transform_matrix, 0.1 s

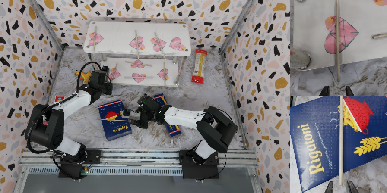R 178 44 75, 3 68 -73, 100 -5 -1, 18. L 384 190 103, 65 -12 -75, -18 -98 0, 23. Camera -125 -13 946, 46 -1 -89, 0 -100 1
right matrix: 0.042 0.999 0.027 0.178 0.729 -0.050 0.683 0.044 0.684 -0.009 -0.730 0.075; gripper: 0.018
left matrix: 0.736 -0.182 0.653 0.384 -0.137 -0.983 -0.120 0.190 0.664 -0.001 -0.748 0.103; gripper: 0.023

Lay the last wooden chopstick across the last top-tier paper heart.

right matrix: 0.043 0.999 0.028 0.178 0.727 -0.050 0.685 0.045 0.685 -0.008 -0.728 0.075; gripper: 0.012
left matrix: 0.736 -0.181 0.652 0.384 -0.136 -0.983 -0.120 0.191 0.663 -0.001 -0.748 0.103; gripper: 0.024
